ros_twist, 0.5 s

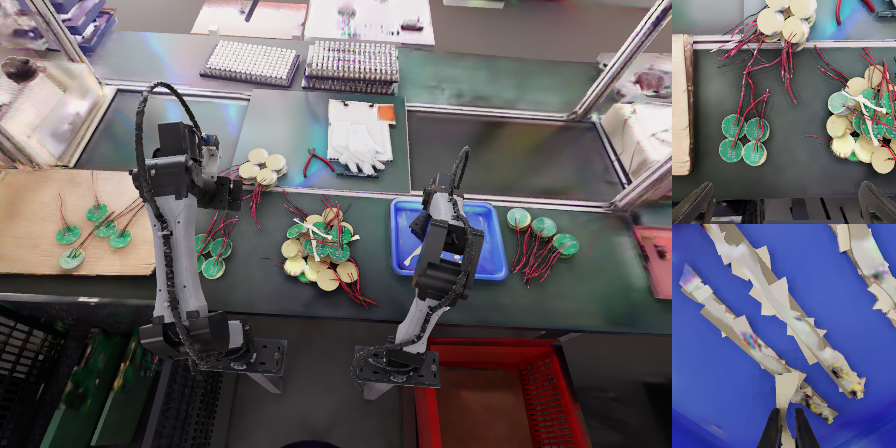R 340 -277 33, 6 -9 -99, -64 -76 3, 11. L 270 242 301, 46 -1 -89, 0 -100 1, 93. Camera -160 -32 964, 50 2 -87, 7 -100 2

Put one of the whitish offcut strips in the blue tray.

right_twist: {linear: {x: 0.001, y: -0.001, z: 0.001}, angular: {x: -0.01, y: 0.00, z: 0.01}}
right_gripper: {position: 0.000}
left_twist: {linear: {x: 0.000, y: 0.000, z: 0.000}, angular: {x: 0.00, y: 0.00, z: 0.00}}
left_gripper: {position: 0.093}
